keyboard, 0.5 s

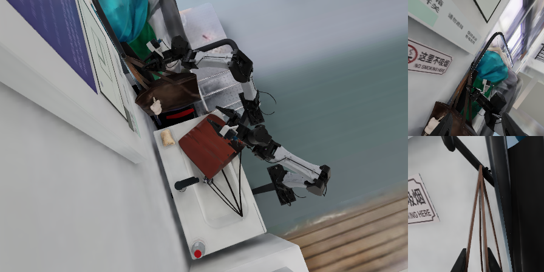R -276 1067 609, -88 -11 -47, -48 23 84, 22. L 38 944 335, -84 -24 48, 53 -54 65, 58. Camera 1438, 0 97 26, 100 0 0

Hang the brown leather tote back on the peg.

R> a4 f16 w1 k1 l2 z30 L> d17 f4 s20
